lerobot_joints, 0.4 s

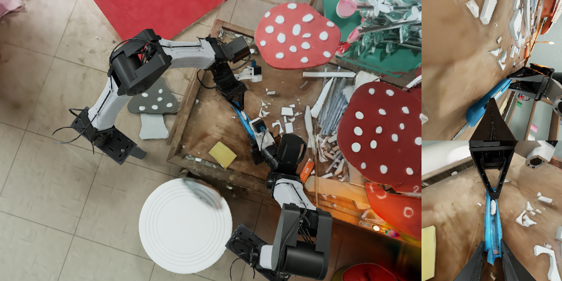R joints 26 102 32 21 -29 -29, 292 -78 15, 31 69 -65, 91 -42 -1, 30. L joints -25 129 84 -35 51 -12, 336 11 23, -23 -75 -62, -18 -59 78, 0. Camera 72 -66 1010, 12 9 -99, 60 -80 0
{"right_j1.pos": 25.7, "right_j2.pos": 102.0, "right_j3.pos": 32.1, "right_j4.pos": 21.4, "right_j5.pos": -29.0, "right_j6.pos": -28.6, "right_grip.pos": 31, "left_j1.pos": -24.6, "left_j2.pos": 129.5, "left_j3.pos": 83.6, "left_j4.pos": -34.9, "left_j5.pos": 51.3, "left_j6.pos": -12.0, "left_grip.pos": 0}

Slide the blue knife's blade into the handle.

{"right_j1.pos": 25.7, "right_j2.pos": 102.5, "right_j3.pos": 31.8, "right_j4.pos": 20.6, "right_j5.pos": -28.3, "right_j6.pos": -28.5, "right_grip.pos": 20, "left_j1.pos": -29.2, "left_j2.pos": 128.2, "left_j3.pos": 80.1, "left_j4.pos": -29.1, "left_j5.pos": 48.7, "left_j6.pos": -18.6, "left_grip.pos": 0}
